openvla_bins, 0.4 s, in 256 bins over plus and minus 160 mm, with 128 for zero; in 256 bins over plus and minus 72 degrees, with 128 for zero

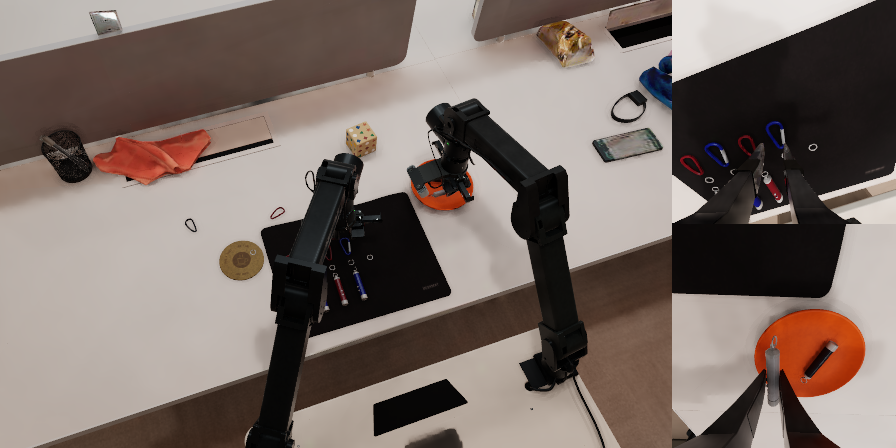R 258 -79 1437, 0 53 85, -32 -80 50, 12. L 18 30 1386, 7 46 88, 100 -6 -5, 22. Camera 1246, 0 -52 -86

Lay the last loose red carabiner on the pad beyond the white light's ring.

79 182 95 129 159 179 0 54 93 151 151 159 164 92
